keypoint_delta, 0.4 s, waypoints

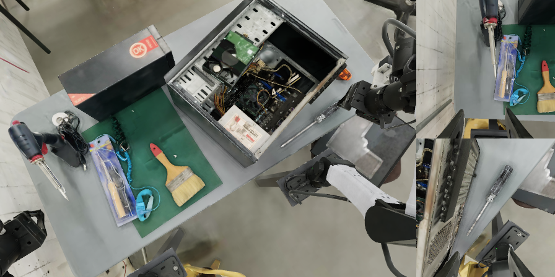R 373 578 201, -1 98 18, 91 9 -41, 54. L -363 491 -71, -25 90 36, 84 2 53, 45. Camera 796, 0 98 20, 100 0 0

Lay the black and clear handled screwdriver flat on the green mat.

R541549507496496510489504482 L506494489502496510495497504
